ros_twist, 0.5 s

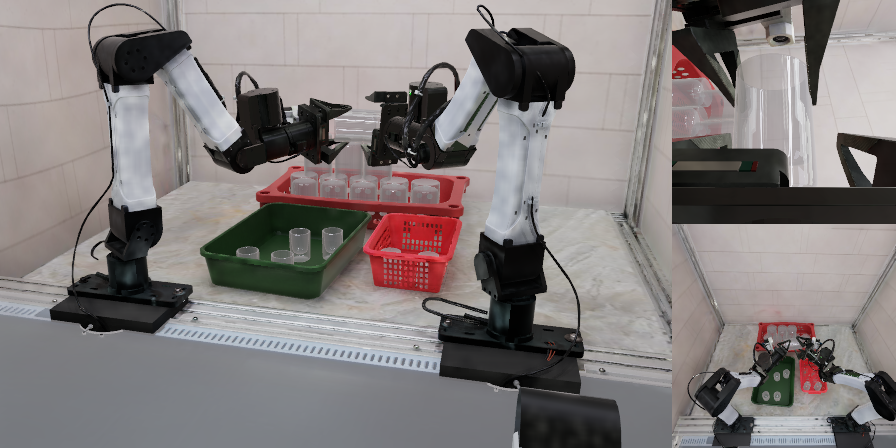R 362 -24 260, 71 71 4, 2 -7 100, 92. L 358 25 255, 75 -65 12, 22 8 -97, 66. Camera -870 -264 489, 92 23 -33, 24 -97 0

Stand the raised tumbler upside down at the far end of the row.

right_twist: {linear: {x: -0.001, y: 0.001, z: 0.000}, angular: {x: 0.00, y: 0.00, z: 0.00}}
right_gripper: {position: 0.092}
left_twist: {linear: {x: 0.002, y: 0.000, z: -0.001}, angular: {x: 0.01, y: 0.01, z: 0.00}}
left_gripper: {position: 0.055}
